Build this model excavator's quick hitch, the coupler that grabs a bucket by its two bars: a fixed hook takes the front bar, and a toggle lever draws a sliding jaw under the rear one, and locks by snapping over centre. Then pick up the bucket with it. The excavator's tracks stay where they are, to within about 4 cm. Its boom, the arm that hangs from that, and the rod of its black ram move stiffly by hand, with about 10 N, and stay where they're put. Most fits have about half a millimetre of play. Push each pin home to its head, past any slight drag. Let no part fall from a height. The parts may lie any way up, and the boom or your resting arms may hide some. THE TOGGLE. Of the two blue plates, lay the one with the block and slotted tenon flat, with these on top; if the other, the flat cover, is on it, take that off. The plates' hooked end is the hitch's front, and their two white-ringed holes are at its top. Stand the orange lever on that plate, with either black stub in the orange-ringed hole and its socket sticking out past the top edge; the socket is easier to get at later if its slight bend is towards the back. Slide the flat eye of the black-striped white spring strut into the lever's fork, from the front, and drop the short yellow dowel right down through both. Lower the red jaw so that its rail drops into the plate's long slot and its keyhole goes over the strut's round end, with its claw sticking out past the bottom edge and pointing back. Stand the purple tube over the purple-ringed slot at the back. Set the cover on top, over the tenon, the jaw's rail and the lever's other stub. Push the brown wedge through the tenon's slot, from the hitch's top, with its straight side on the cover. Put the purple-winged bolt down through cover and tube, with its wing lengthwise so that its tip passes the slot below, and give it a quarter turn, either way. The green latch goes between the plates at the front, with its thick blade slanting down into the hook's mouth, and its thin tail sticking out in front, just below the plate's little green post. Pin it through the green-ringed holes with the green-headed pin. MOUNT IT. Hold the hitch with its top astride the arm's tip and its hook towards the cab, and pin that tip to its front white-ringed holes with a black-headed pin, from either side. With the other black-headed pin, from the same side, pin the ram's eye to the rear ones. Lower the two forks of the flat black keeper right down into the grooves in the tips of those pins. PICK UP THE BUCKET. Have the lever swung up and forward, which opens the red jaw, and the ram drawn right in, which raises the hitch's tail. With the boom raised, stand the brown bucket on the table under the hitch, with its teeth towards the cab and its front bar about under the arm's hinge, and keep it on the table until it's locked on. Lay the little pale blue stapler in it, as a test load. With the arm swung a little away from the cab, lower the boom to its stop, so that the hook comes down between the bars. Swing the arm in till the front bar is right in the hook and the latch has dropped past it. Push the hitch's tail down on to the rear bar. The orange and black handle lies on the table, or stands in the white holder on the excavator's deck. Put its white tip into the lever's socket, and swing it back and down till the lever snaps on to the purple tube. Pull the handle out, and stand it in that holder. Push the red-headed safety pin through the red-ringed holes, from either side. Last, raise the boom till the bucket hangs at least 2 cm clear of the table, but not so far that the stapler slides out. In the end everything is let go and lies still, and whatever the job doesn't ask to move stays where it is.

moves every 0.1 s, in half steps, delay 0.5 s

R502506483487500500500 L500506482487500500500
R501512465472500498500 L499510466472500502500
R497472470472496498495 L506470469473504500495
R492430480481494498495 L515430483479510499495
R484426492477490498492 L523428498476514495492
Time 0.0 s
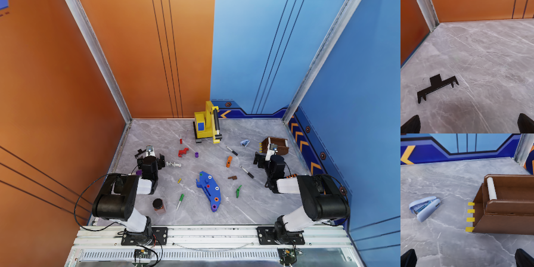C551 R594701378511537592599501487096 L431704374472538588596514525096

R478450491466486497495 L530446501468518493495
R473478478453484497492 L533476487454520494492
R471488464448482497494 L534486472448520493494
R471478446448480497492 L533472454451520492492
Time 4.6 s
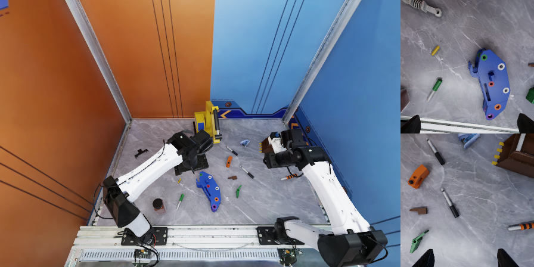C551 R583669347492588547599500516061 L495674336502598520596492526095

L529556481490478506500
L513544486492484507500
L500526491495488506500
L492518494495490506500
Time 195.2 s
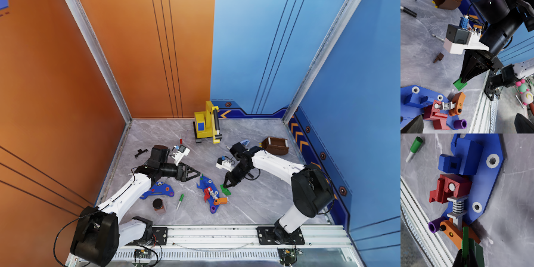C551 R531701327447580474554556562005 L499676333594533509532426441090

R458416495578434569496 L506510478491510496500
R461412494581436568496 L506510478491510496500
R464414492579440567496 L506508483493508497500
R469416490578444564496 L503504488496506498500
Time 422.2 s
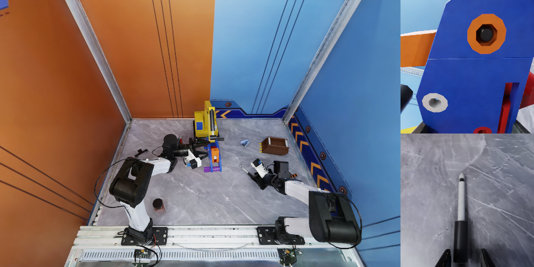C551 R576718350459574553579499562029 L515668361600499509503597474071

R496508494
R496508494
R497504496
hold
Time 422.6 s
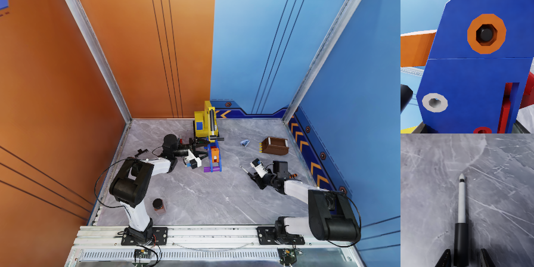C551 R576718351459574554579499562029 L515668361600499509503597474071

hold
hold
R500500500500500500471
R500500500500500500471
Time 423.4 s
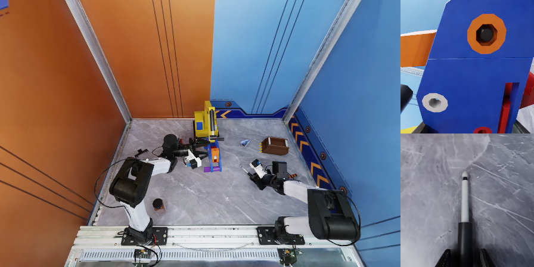C551 R575719350459574553579500562021 L515668361600499509503597474071

R499488475489496499490
R488452488498482495490
R479418503511466492490
R466382526526450488490
R457362530536440486490
R448356520540432486490
R445352509542430487490
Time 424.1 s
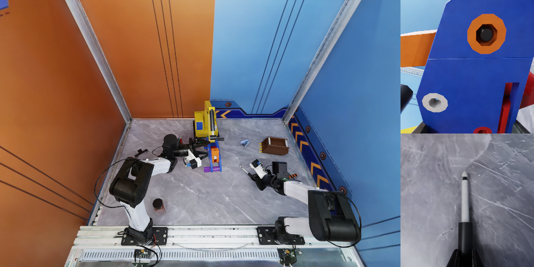C551 R575719349459575551578501562013 L515668361600499509503597474071

R443350504546428487490
R443346504553428488490
R444346506560428487490
R445348509565428489490
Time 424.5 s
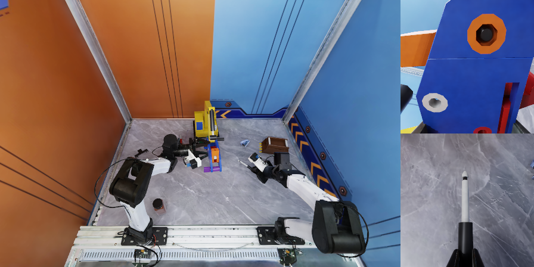C551 R571702355454572552564486575013 L515668361600499509503597474071

R448354515568428488490
R450362520570430489490
R453382524558446490490
R457394524548462492490
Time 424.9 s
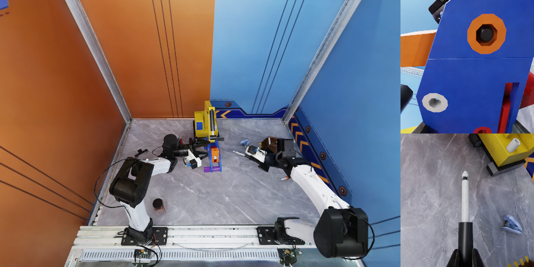C551 R565683359445565553540465585013 L515668361600499509503597474071

R454428504530474497490
R451456487518478500490
R464476483510484503490
R481478489507490503490
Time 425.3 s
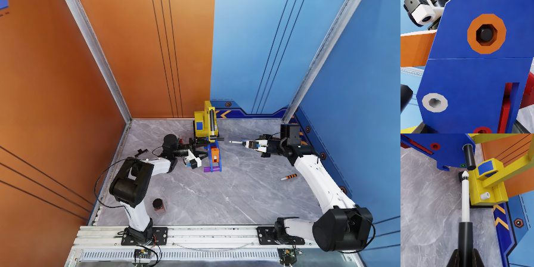C551 R559659366431550553507432573013 L515668361600499509503597474071

R494478495507494503490
R495478496507496503490
R495478496507494503490
R495480496507494503490
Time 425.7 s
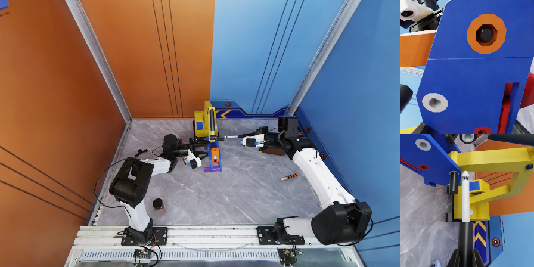C551 R552651367426545550496423564013 L515668361600499509503596474071

R496480494505496503490
R498482495505496503490
R499484497
R499484497
R499486497
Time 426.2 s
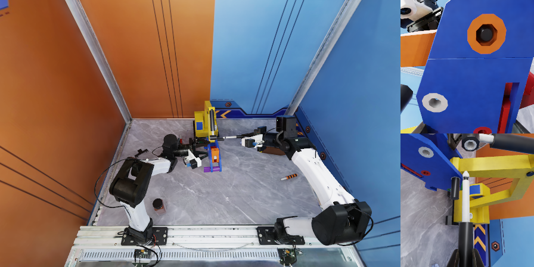C551 R550651367425545549495423563013 L515668361600499509503596474071

R501488498
R501492498
hold
hold
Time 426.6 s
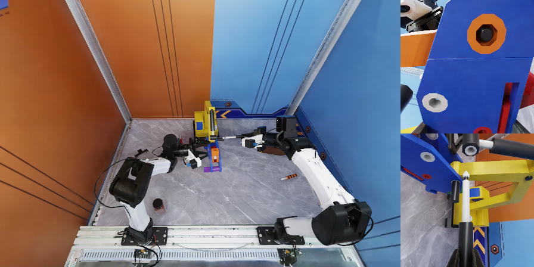C551 R550650366424544548494422562013 L515668361600499509503596474071

hold
hold
hold
hold
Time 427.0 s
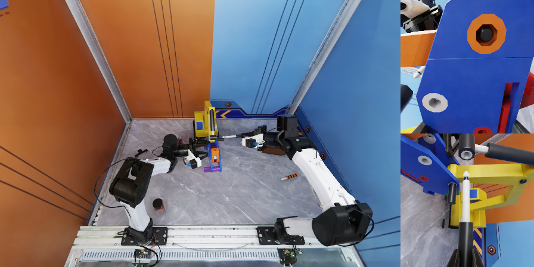C551 R550648366423542548494421561013 L515668361600499509503596474071

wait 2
L501498498491500500490
L501498498481500498490
L501494498472500498490
L502492496466500497490
L502490496461500497490
L501490498459500498490
L501488498457500497490
L501488498457502497490
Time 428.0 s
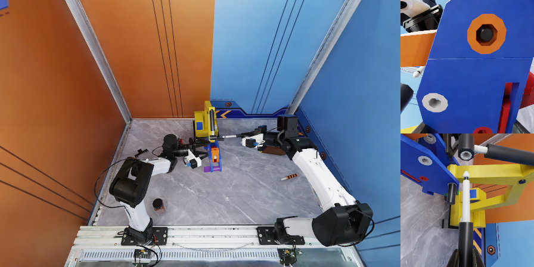C551 R550648366423542548494421561013 L515667361600499509503596471071

L501488498457502497490
L501488498457502497490
L500488500457502497490
L500488500457502497490
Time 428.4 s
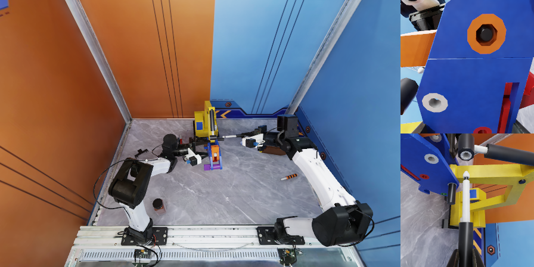C551 R550648366423542548494421561013 L515666361600498509505591458071

L500488500457502497490
L500486500456502499490
L499486502456502499490
L499488502459502498490
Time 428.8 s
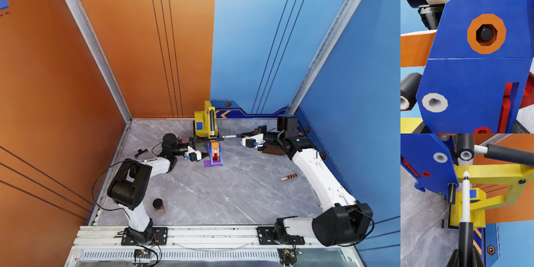C551 R550648366423542548494421561013 L515664361600498509507582443071

L499488502460502496490
L498488504461502497490
L498488504470502499490
L499488502476502499490
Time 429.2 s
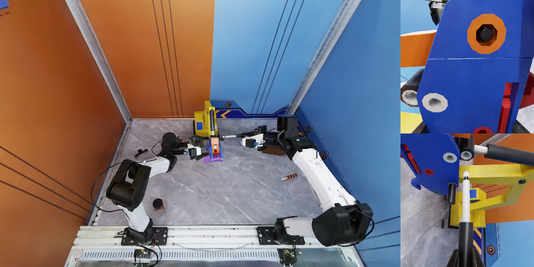C551 R550648366423542548494421561013 L515662361600498509508571430071

L499492502485500499490
L500494500489500499490
L500494500494500499490
L500496500
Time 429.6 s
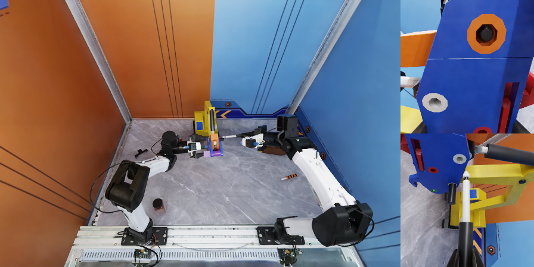C551 R550648366423542548494421561013 L515660361600498510509558419071

L500496500
hold
hold
hold
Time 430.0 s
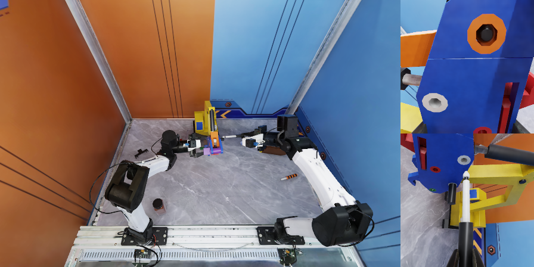C551 R550648366423543548494421561013 L515659362599498510509553416071

hold
hold
hold
R497500501
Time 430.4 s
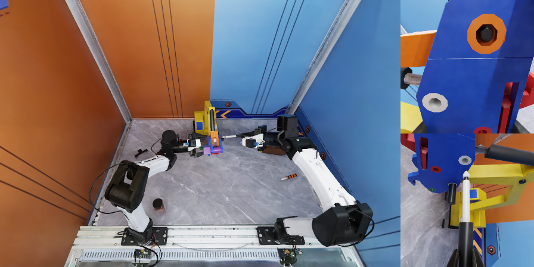C551 R550648366423543548494421561013 L515659362599498510510551415071

R493500501
R489500499
R485498499
R481498498503498499490
R484498497
R489496499
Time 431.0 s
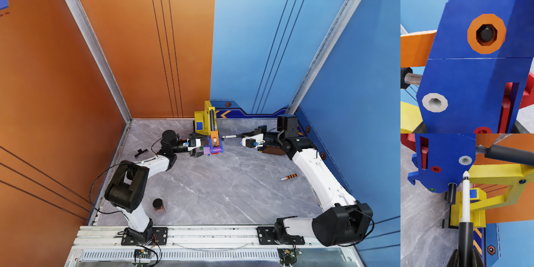C551 R550648366424543548495421561013 L515659362599498510510551414071

R493496501
R496496503
R496494503
R496494503
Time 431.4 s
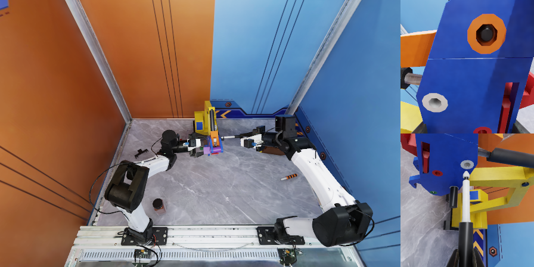C551 R548649365424543548494422562013 L515659362599498510510551414071

R496494503
R497496501
hold
hold
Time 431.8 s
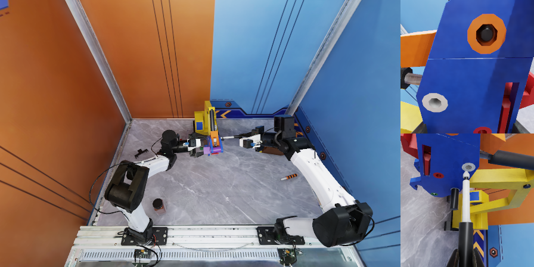C551 R547649365424544548494422562013 L515659362599498510510551414071

R500504500
R500508500
R500508500
R500508500
R500506500
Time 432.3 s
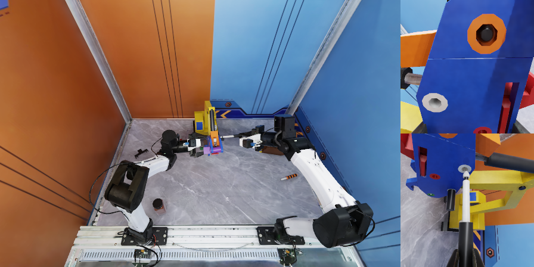C551 R547647365424542549494420560013 L515659362599498510510551414071

hold
hold
hold
hold
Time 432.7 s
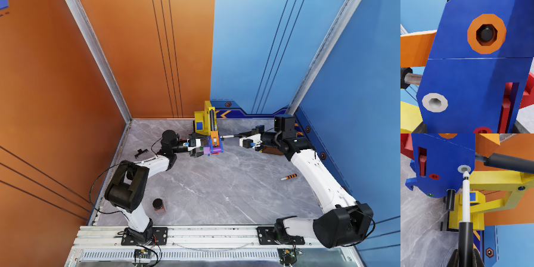C551 R547648365423542549494420560013 L515659362599498510510551414071

R497502501
R496502503
R494502504
R493504505
R493504505
R495506506
R495508506
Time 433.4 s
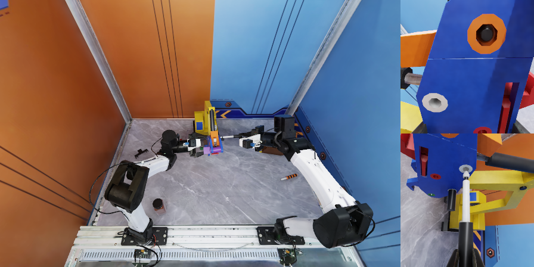C551 R547648365423542548494420560013 L515659362599498510510551414071

R495508506
R493508505
R491506505
R494506504
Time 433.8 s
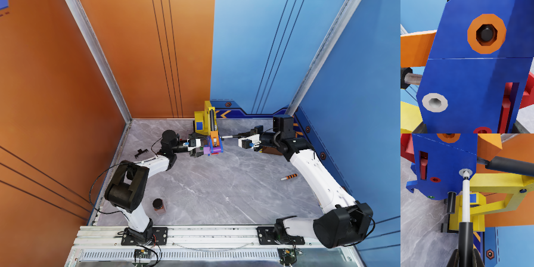C551 R545648365423542548494420560013 L515659362599498510510551414071

R496504505
R498504504
R498504504
R496504505
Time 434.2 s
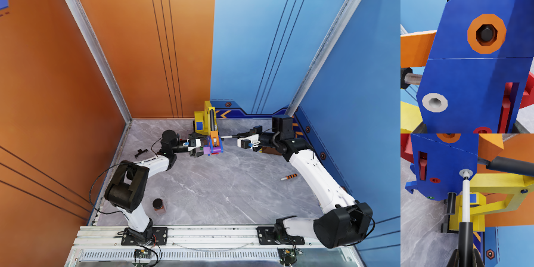C551 R545648365424542549494420560013 L515659362599498510510551414071

R494504504
R492502503
R493500501
R493500501
R495500502
R494500499500498500490
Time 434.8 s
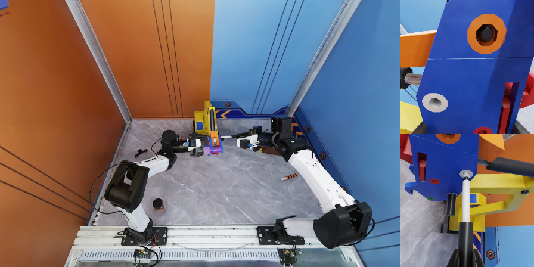C551 R544648366424543549494420560013 L515659362599498510510551414071

R494500499
R496498500
hold
R498498499
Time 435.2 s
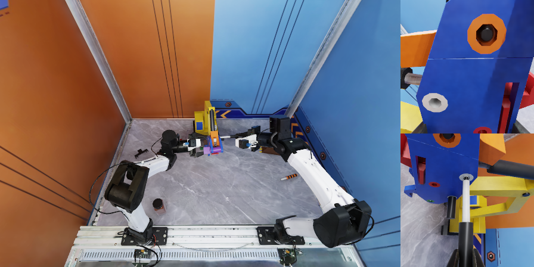C551 R543649366423543548494420560013 L515659362599498510510551414071

R496498498
R496500498
hold
hold
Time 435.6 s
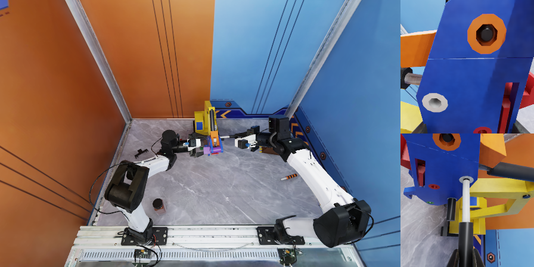C551 R542649366423542548493420560013 L515659362599498510510551414071

hold
R495498496499498502507
R493498492501496503500
R487496489501492503500
R485496486500490504500
R477494482500488504500
R470494479500486504500
R466494479499486506500
R462494477499486506500
R460494476499486506500
R466494479500488504500
R469496481500490504500
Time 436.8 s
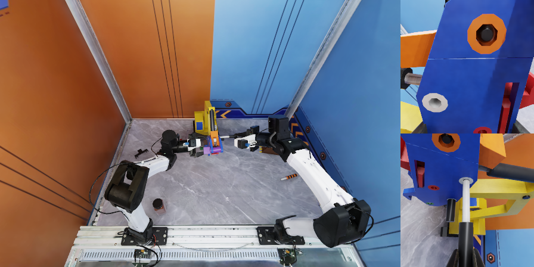C551 R542649366423542548494420560014 L515659362599498510510551414071

R469496481500490504500
R469496481500490504500
R469496481500490504500
R469496481500488504500
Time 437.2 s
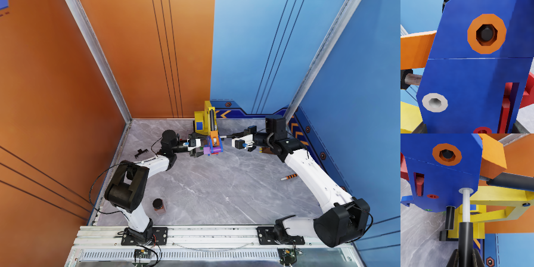C551 R538648365422542547493420559014 L515659362599498510510551414071

R469496481500488504500
R467496480500488504500
R467496482500488504500
R465496481500488504500
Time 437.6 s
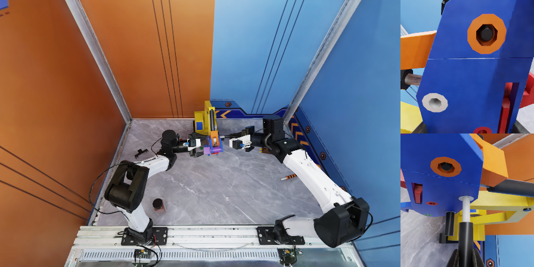C551 R536648365423542548493420559014 L515659362599498510510551414071

R463496480500488504500
R459496480503488504500
R457494479502486505500
R463496480500488504500
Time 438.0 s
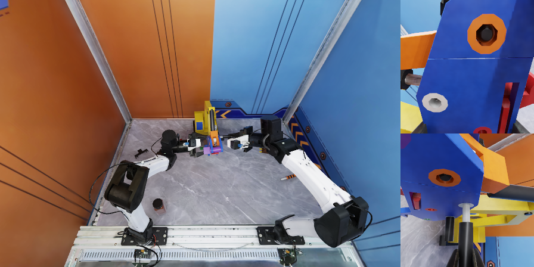C551 R534648365423542548494420560014 L515659362599498510510551414071

R465496481500488504500
R472496480500488504500
R476496482501488503500
R478496481501488503500
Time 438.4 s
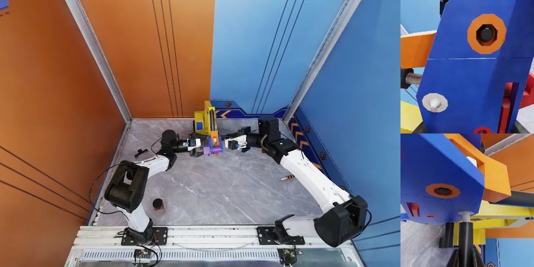C551 R532648364423541548494420560014 L515659362599498510510550414071

R478496481500488504500
R478496481500488504500
R478496481500488504500
R479496483499488502500
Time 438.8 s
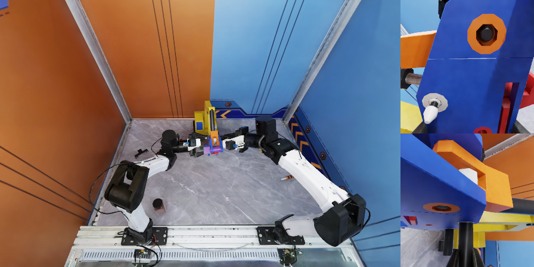C551 R530648364422541548494420559014 L515659362599498510510550414071

R479496483500490504500
R481496484500490504500
R481496484499490502500
R481496484499490502500
R481496484498490504500
R481496484498490504500
R481496484498490504500
R481496484498490504500
R481496484498490504500
R486498489499494502490
R492500494500498500490
R495500496
R499500497500500500490
R497500496500500500527
R497500496500500500527
R501500498500500500520
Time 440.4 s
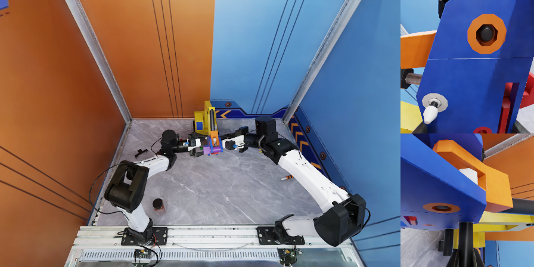C551 R530648364422541548494420559014 L515659362599498510510550414071

R520502514501508498500
R527502522501512498500
R526502519501512498500
R528502507499508497500
R526502492497504496500
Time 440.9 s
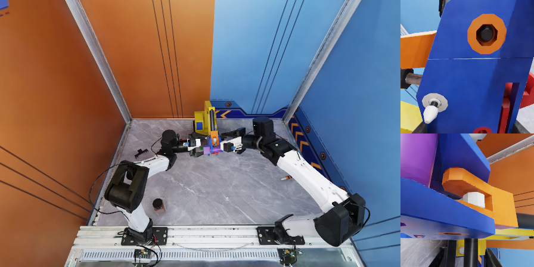C551 R526648361420541544491420559039 L515659362599498510510550414071

R535470482508498502500
R542438472520494505500
R548408505547490514511
R546394542569488518511
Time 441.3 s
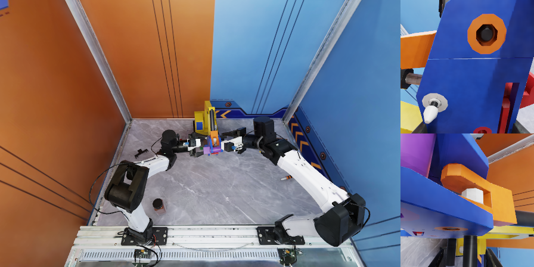C551 R527648362420541545492420559039 L515659362599498510510550414071

R544406570583486516515
R538418578591484513510
R522446561596478508510
R509464542599474506506
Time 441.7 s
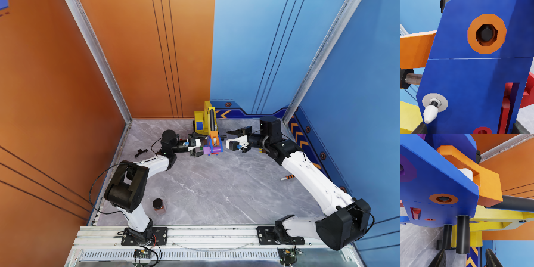C551 R533644362421537548495417556041 L515659362599498510510550414071

R489498508599468501500
R479518488601466498500
R477542460596466495500
R479556446592468493500
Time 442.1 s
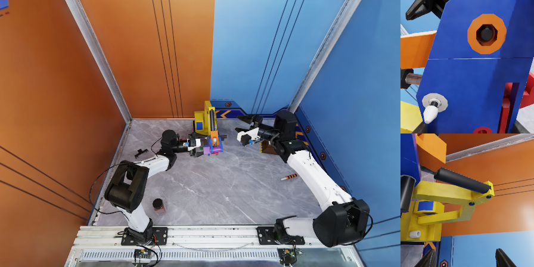C551 R542634372418515555502404529058 L515659362599498510510550414071

R487558438576476494500
R494554444564482495500
R498538459544488497500
R500526473530494497500
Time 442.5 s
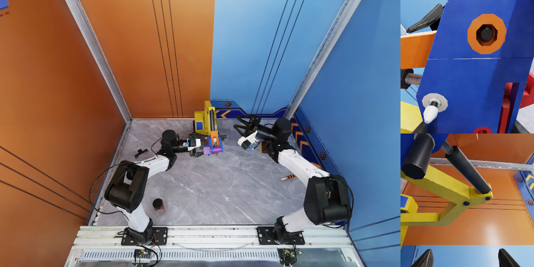C551 R541640379410491543503401487064 L515659362599498510510550414071

R502512487519498498500
R502504496512502499500
R502504505
R502508510
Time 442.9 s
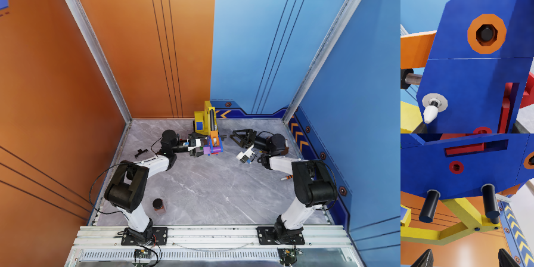C551 R539654371405484525505409460064 L515659362599498510510550414071

R502508510
R504510511
R504508511
R502508510
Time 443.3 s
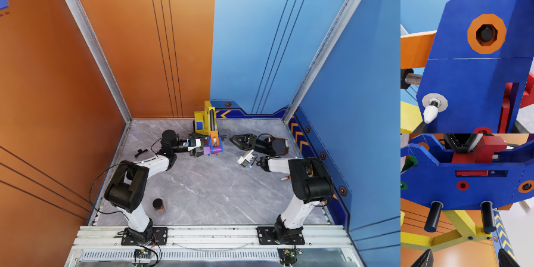C551 R539655368404483520505413450064 L515659362599498510510550414071

R501504507
R501502507
R501502507
R501500507
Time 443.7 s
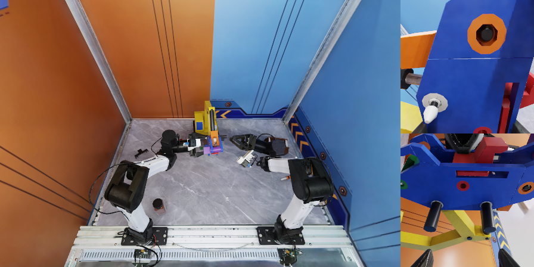C551 R539655368404483520505414449064 L515659362599498510510550414071

R500500504
hold
hold
hold
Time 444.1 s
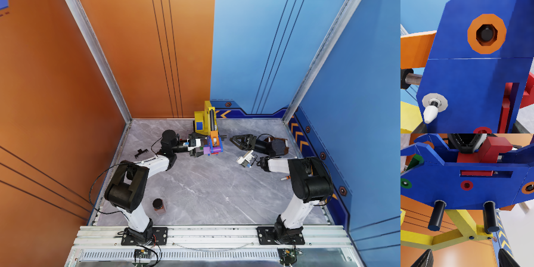C551 R539656368404483520504414449064 L515659362599498510510550414071

hold
R492498503500502500500
R484500506499504502500
R471498501499502502500
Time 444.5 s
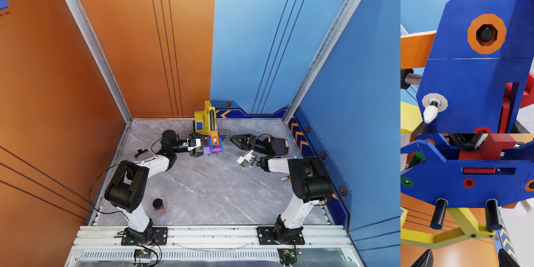C551 R539656369404483522504413450064 L515659362599498510510550414071

R459496493502498501500
R460496490
R469494492
R478490494
R481488493
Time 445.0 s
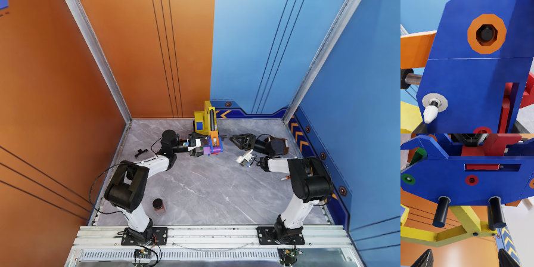C551 R539657370404483524504413451064 L515659362599498510510550414071

R484486492506498501500
R488484492506496501500
R493484492506496501500
R493484492506496501500
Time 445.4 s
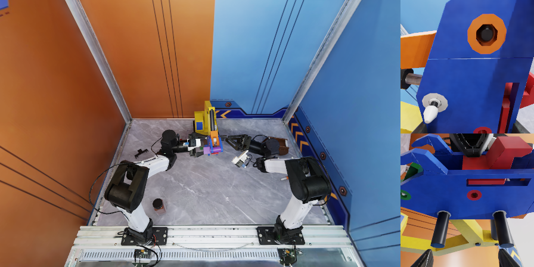C551 R534658369404483523504412452064 L515659362599498510510550414071

R494484488506494501500
R494486484506492501500
R490488480507488499500
R485488475505486498500
